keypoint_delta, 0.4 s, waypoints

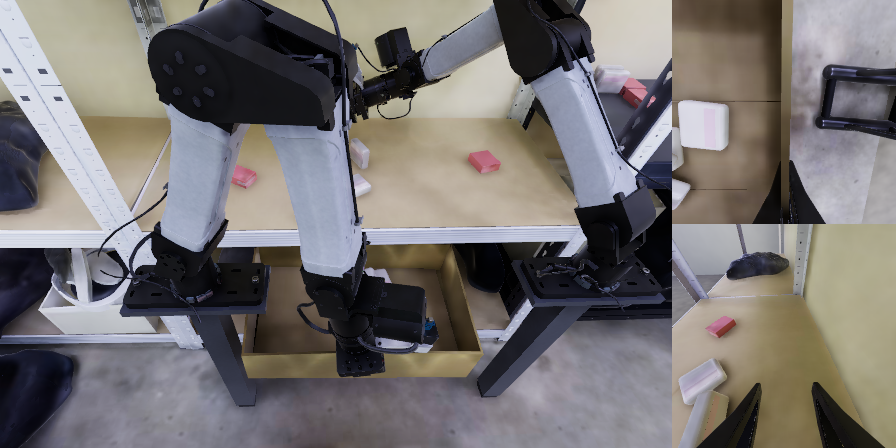R -9 400 763, -92 39 3, 3 0 100, 53. L 64 575 244, 23 97 0, 3 0 -100, 5. Camera 961, 2 72 70, 100 -2 0

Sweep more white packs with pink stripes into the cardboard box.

R498566494495479495489480486 L500498499501500504500500494
